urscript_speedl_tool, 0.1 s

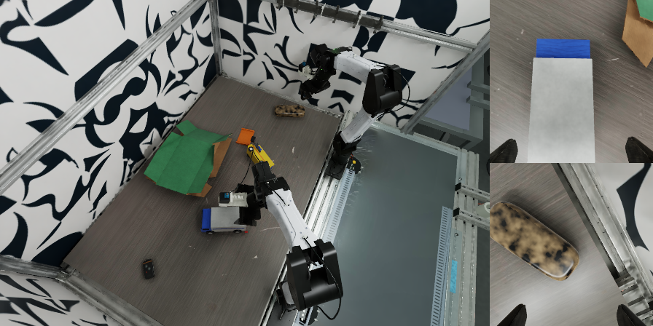R 297 814 834, -15 97 21, 83 1 56, 74. L -25 818 287, -59 81 1, -4 -4 100, 93. Camera 944, 0 87 50, 100 0 0

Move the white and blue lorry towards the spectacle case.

speedl(in_tool([0.000, 0.000, 0.000, 0.00, 0.00, 0.00]), a=5) # right
rq_move(50) # right
speedl(in_tool([0.007, -0.008, 0.071, 0.00, 0.00, 0.00]), a=5) # left
rq_move(0) # left
